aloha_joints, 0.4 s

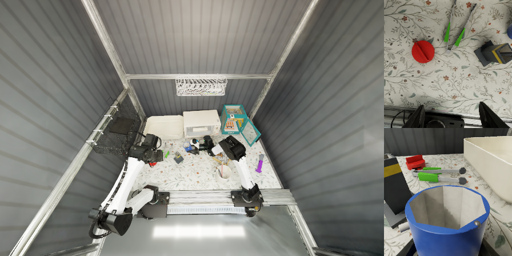R joints 32 136 64 50 -51 -17, 360 78 31, 8 97 -23, 100 -8 -1, 61. L joints -13 58 64 -77 -7 -21, 197 282 206, 33 5 -94, 16 -99 1, 60. Camera -115 49 882, 63 0 -77, -1 -100 -1
[-0.221, 1.017, 1.116, -1.345, -0.124, -0.369, 0.65, 0.560, 2.369, 1.116, 0.881, -0.899, -0.298, 0.66]

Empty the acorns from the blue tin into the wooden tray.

[-0.221, 1.017, 1.116, -1.345, -0.124, -0.369, 0.64, 0.559, 2.376, 1.114, 0.906, -0.928, -0.299, 0.55]
